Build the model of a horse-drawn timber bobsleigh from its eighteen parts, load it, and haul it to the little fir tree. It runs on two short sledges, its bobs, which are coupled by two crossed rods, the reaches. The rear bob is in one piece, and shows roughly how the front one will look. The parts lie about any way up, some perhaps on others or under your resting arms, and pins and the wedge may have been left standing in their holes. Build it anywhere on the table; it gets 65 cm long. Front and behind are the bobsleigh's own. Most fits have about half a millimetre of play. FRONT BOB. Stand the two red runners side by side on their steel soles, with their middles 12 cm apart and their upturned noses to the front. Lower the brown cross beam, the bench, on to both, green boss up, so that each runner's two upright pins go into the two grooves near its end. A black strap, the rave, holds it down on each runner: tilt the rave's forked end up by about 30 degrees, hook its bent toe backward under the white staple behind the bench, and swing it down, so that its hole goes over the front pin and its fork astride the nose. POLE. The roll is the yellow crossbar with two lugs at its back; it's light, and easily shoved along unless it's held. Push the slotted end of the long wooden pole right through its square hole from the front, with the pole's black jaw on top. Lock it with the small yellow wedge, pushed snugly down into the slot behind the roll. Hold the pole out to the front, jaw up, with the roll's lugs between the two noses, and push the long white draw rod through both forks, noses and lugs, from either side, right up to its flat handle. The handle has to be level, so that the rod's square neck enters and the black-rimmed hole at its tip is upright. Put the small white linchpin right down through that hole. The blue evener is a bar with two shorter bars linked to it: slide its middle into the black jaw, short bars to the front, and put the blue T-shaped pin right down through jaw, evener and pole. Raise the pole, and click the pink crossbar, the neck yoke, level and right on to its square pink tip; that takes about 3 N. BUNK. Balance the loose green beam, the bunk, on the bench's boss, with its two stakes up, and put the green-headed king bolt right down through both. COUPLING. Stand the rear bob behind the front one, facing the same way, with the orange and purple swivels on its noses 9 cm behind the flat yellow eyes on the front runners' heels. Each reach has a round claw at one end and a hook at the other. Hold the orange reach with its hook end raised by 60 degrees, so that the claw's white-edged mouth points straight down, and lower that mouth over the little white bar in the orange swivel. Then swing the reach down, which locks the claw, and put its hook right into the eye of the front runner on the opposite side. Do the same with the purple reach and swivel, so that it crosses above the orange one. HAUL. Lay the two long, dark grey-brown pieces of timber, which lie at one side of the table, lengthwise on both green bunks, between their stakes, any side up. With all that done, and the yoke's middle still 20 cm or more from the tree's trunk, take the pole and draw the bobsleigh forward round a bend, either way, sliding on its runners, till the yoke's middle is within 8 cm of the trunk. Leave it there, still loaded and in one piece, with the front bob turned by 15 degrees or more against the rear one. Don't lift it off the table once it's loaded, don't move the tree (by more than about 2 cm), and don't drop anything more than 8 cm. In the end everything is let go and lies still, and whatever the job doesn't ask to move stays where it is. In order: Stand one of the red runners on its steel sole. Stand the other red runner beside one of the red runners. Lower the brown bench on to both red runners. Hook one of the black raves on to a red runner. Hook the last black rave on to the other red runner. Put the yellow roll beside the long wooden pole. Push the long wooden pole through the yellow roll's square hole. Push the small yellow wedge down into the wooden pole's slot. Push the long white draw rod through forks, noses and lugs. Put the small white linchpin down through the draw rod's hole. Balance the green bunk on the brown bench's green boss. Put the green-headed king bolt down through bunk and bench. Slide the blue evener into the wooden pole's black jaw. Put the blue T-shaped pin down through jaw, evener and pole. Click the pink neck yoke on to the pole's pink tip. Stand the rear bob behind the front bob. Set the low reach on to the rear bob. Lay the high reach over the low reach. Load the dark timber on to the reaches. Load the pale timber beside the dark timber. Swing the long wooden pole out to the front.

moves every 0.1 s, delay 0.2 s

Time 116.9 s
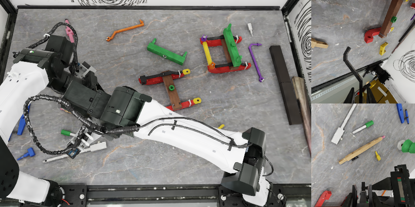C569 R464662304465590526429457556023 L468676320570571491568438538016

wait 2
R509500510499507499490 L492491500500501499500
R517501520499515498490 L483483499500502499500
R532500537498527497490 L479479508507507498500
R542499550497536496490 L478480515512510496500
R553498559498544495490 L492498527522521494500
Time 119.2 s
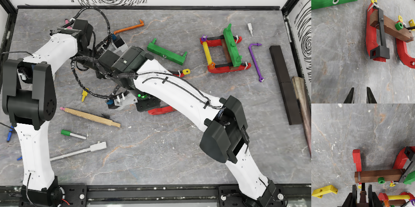C569 R500684325524596511474495597023 L475702357578562492529452417016

R505507492497499497490 L506496501503502494500
R504506493497499497490 L505497501502502496500
R504503495498499498490 L503499500501501497500
R502499498 L502500499
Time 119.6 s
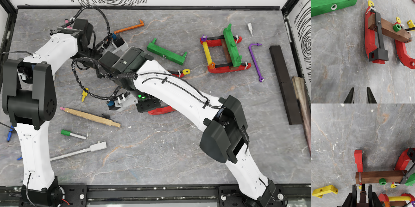C569 R501685325525596510474497596023 L476701358580560492526454415016

R502499498
R502499499
R502499499
R502499499 L499501499
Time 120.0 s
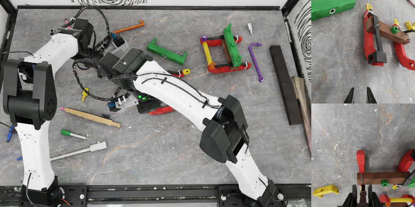C569 R501686324525596509473498596023 L476700358581558492524455414016

R502499499 L499501499
R502499499 L499501499
R502499499 L499501499
R502499499 L499501499
L499501498
L499501499
L499501499
L499501499
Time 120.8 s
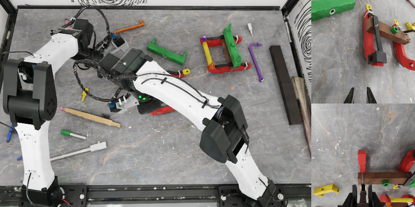C569 R502686324526596508473499596023 L476700358581558492524454414016

hold
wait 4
R503500501501501500509
R506502503
R505503503502501499500
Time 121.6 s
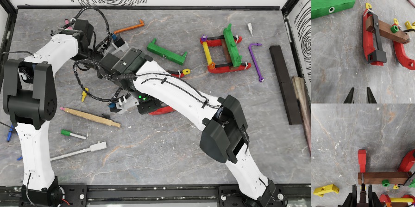C569 R502686324526596508473499596023 L476701358581558492524454415016

R501500505503501501500
R499497505503501502500
R499497506503501502500
R499497505503501502500
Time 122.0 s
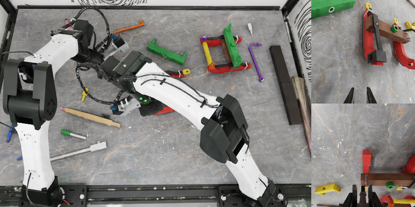C569 R503688323529595507473502596023 L476701358581558492524454415016

R499497505503501502500
R499497505503501502500
R499497505503501502500
R498497505503501502500
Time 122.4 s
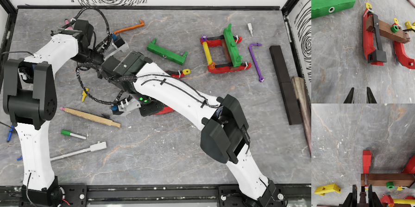C569 R504688323529596507473501596023 L476701358581558492524454415016

R499497504
R500498503
R501498502
R502499501
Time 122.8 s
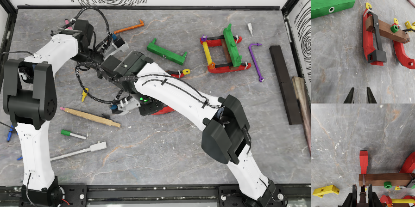C569 R503688324527596509473499596023 L476701358581558492524454415016

hold
hold
hold
hold
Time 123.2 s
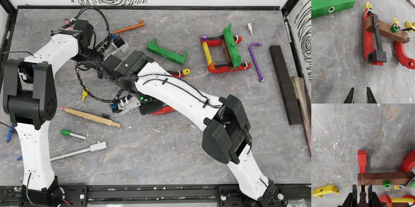C569 R503687324527596509473498596023 L476701358581558492524454415016

R501500500
R502500501
R503500502
R503500502
R503501501
R503502500500498500500
R505501500
R506501501
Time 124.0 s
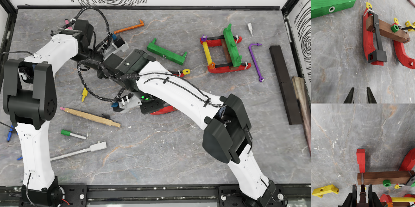C569 R504687325527596509474498597023 L476701358581558492524454415016

R504500501
R502501500
hold
hold
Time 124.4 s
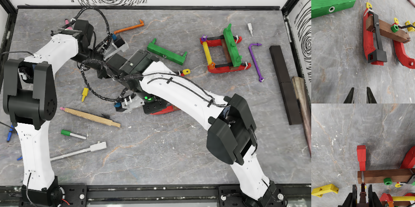C569 R506687325527596510474497597023 L476701358581558492524454415016

hold
hold
R499501498
R498501498
R498501498500498500500
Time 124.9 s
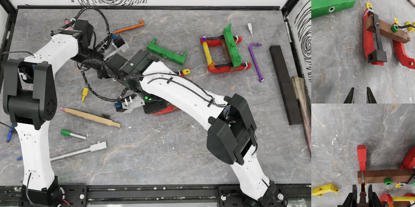C569 R506688325527596510474498596023 L476701358581558492524454415016

R498500499
R498500499
R498500499
R498500499
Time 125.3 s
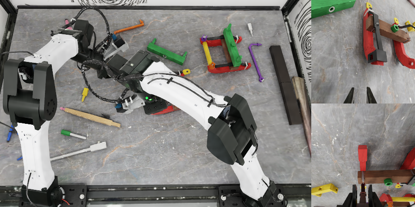C569 R506688325527596510473498596023 L476701358581558492524454415016

hold
R498504500
R496508501
R495512500
R493515500
R491518499
R491520499
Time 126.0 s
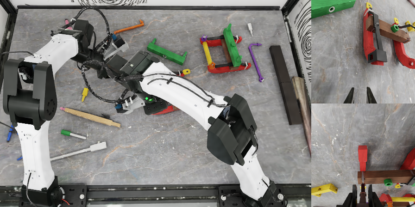C569 R506688324527596510472498596023 L476701358581558492524454415016

R490522499
R490524499
R492521500
R493519501
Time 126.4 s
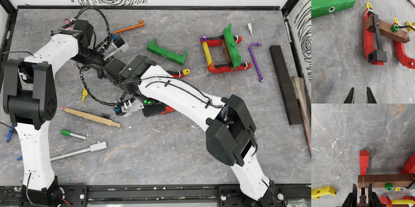C569 R505690324527596511471497596023 L476701358581558492524454415016

R494517501
R494516501
R494516501
R494516501
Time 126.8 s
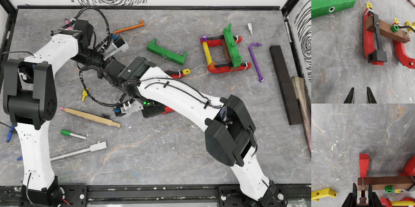C569 R504691324527596511471497596023 L476701358581558492524454415016

R495515501
R496513500
R498507499
R500501498
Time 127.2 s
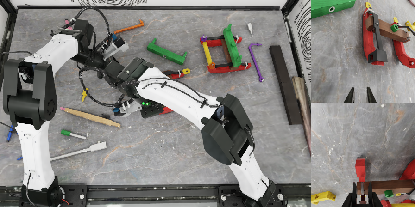C569 R503694324527596511472497596023 L476701358581558492524454415016

R501499498
R501499498
R501499498
R501499498
R501500498
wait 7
R500499498499499500500
R500500497499497500500
R500500497498497500500
R500499496498496500500
R499498498
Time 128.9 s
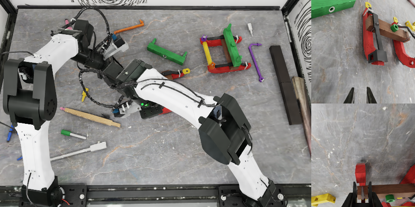C569 R503696324527596511471498596023 L476701358581558492524454415016

R500498498
R500497499
R500497499
R500497500
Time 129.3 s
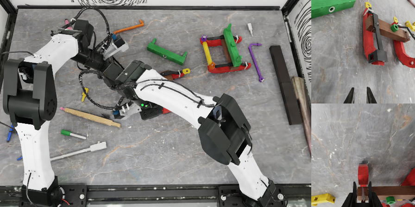C569 R503696323527596510469499595023 L476701358581558492524454415016

R500497500
R500497500
R500497500
R500497500
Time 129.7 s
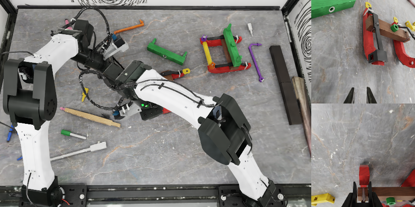C569 R503696323527596510468500595023 L476701358581558492524454415016

R500497501
R500497501
R500497501
R500497501
R500497501
R500497501
R500497501
R500497501
R500497501
R500497501
R500498501
R500498501
R500498501
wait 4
R501499502
R502500502501501500500
R502500503
R503500504501502500500
R503501503
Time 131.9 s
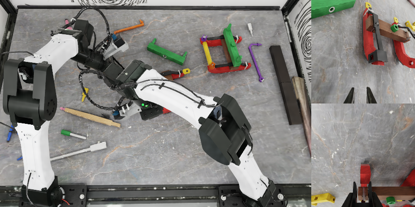C569 R503696323527596509468500595023 L476701358581558492524454415016

R502501503
R502501503
R502501503
R502501503
R502501503
R502501503
R502501502
R501501502
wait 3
R501499501
R502498500501501499500
R501497501
R501496502501502499500
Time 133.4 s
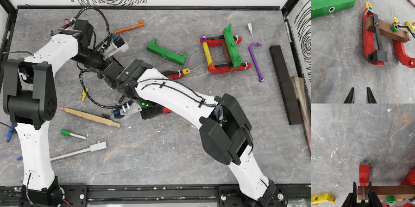C569 R503696323526596509470499595023 L476701358581558492524454415016

R501496501
R502498501
R502500500
R502500500
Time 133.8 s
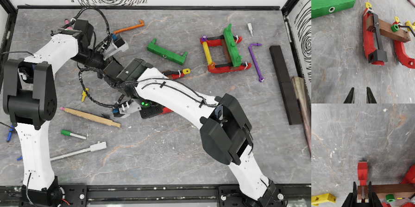C569 R503695324526596510471498596023 L476701358581558492524454415016

R502500500
R502500500
R503500500
R502501500
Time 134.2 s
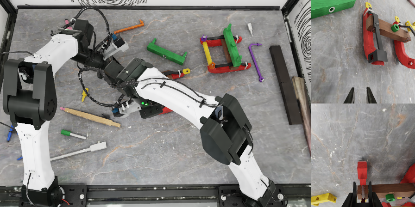C569 R503694324526596510472498596023 L476701358581558492524454415016

R502502500
R502502500
R502502499
R501502499
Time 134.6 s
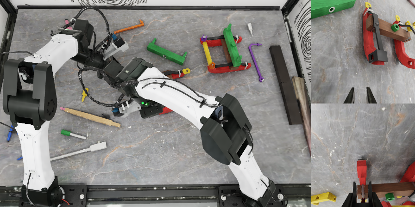C569 R503694324526596510472498596023 L476701358581558492524454415016

R501502499
R501502499
R501502499
R501502499
R500502499
R500502499
R500502499
R500502499
R500502500
R500502500
R500502499
R500502499
hold
R499502499499499500500
R499503499498498500500
R499504498498498500500
R499504498498497500500
R498502499
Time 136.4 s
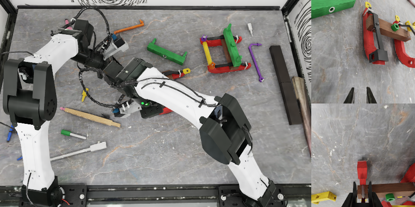C569 R503695324528596510471499596023 L476701358581558492524454415016

R498502499
R498502499
R498501499
R498500499
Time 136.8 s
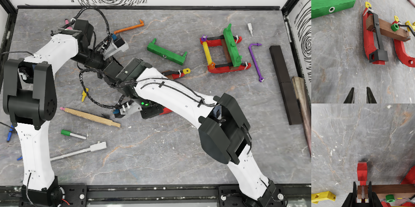C569 R504695324528595509470500595023 L476701358581558492524454415016

R498501499
R498501499
R498501499
R498501499
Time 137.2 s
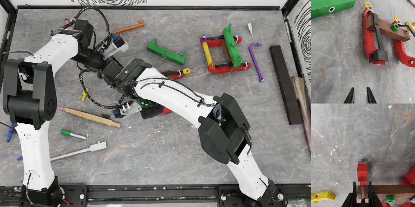C569 R504695324528595509469500595023 L476701358581558492524454415016

hold
hold
hold
R498499501
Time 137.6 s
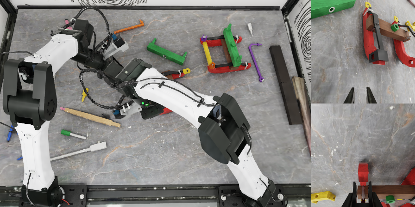C569 R504695323528596508469501595023 L476701358581558492524454415016

R498499501
R498499501
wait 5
R499500500501500500500
R498502500502500499500
R498503500503501498500
R500504501503501497500
R500505500503501496500
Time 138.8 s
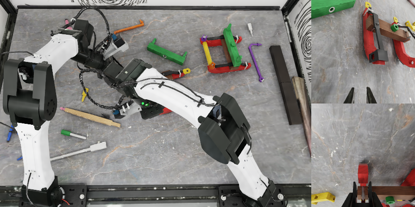C569 R503696323528596509469500595023 L476701358581558492524454415016

R500506500503500495500
R500507500502500494500
R500507500502500494500
R500506500502500494500
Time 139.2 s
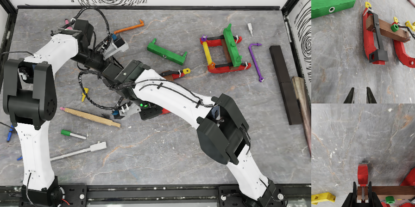C569 R503696323529595510469499595023 L476701358581558492524454415016

R501505500502500494500
R501505500502500494500
R501506500502500493500
R502506500503500493500
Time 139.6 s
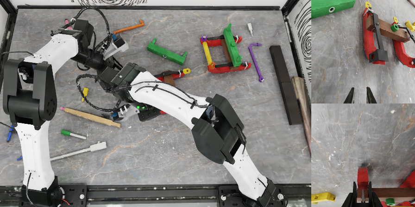C569 R502698323532594511469499595023 L476701358581558492524454415016

R502507500503500492500
R502507500503500492500
R503507500502501492500
R503508500502500492500
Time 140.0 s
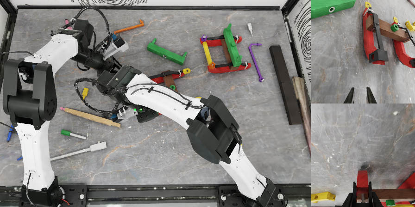C569 R502699323536592513469499595023 L476701358581558492524454415016

R502509500502500492500
R501507500502500493500
R501505500501500495500
R501503499501500496500
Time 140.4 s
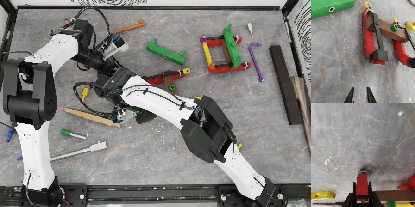C569 R502701323542590514469499595023 L476701358581558492524454415016

R501502499
R501502499
R501502499
R501501499
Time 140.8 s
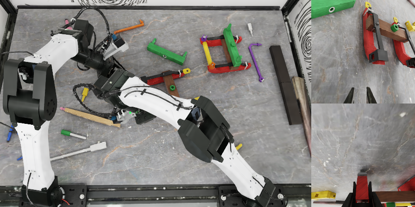C569 R502702323543589515470499595023 L476701358581558492524454415016

hold
hold
hold
hold
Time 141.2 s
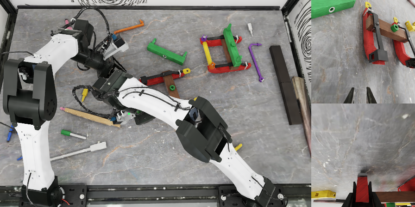C569 R502702323545588515469499595023 L476701358581558492524454415016

R501500500500500500514
R501500500500500500512
R501500500500500500507
hold
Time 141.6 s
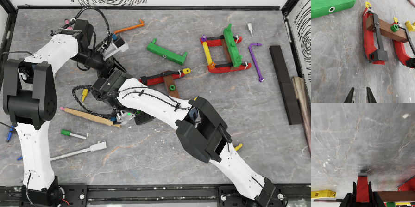C569 R502702323545588515469499595032 L476701358581558492524454415016

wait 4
R501489498
R501478497499501500500
R506467501500505504500
R510459506501510509500
R535454505501520515500
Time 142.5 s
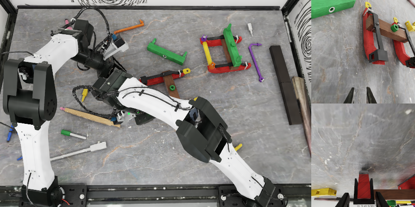C569 R502701323545588515469499595035 L476701358581558492524454415016

R557446506502529521500
R573447501504536525505
R570454498507539529505
R564472485509539531500
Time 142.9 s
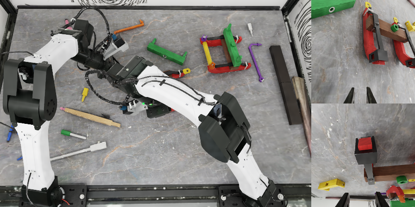C569 R516690324540591507488498599036 L476701358581558492524454415016

R559485477510538531500
R551499470511538531500
R544505469514538532500
R534518468515537531500
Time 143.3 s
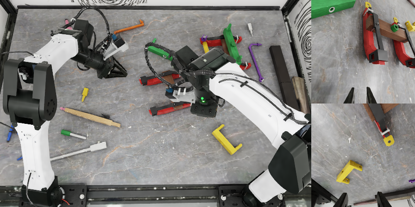C569 R545681316520598500531493595039 L476701358581558492524454415016

R527526468516535530500
R515531477517530526500
R507533486517526522500
R495529502513515516500
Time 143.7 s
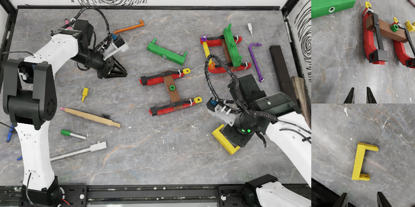C569 R563688298499600506567496574039 L476701358581558492524454415016

R489524512509508511500
R486511520508503509500
R487502521508502507500
R489496519508501507500
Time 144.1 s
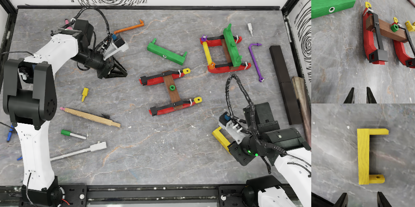C569 R566700291491599513579499562039 L476701358581558492524454415016

R490495516507500506500
R490495514506500506500
R491495513506500506500
R492496511505500505500
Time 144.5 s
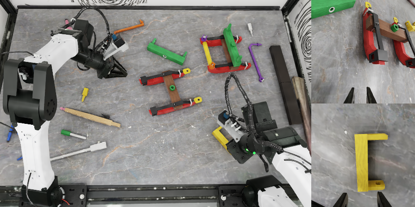C569 R565701293490598514579499561039 L476701358581558492524454415016

R495497508504500504500
R497498505502500502500
R499498502
hold
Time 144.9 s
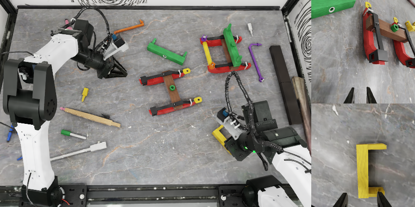C569 R563700296485597518579501561039 L476701358581558492524454415016

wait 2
R499506505504500500500
R497513509509501501500
R496521509508501501500
R496525508506500500500
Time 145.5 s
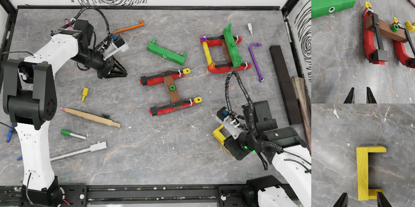C569 R563701297484597520579500561039 L476701358581558492524454415016

R496521509504500500500
R497518508502500499500
R499511507
R499506505
